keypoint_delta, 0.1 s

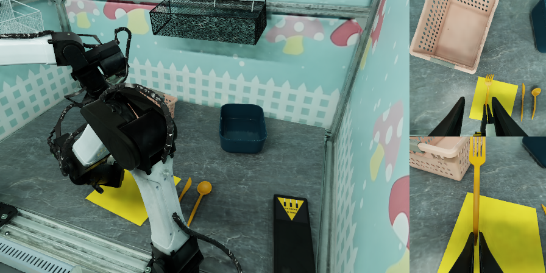R -252 606 645, 19 67 72, 97 -2 -23, 6. L -262 467 753, 15 91 40, 96 -4 -27, 46. Camera 656, 0 59 81, 100 0 0

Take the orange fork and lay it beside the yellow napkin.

R494488503510490506498491508 L527514509480514473488509470
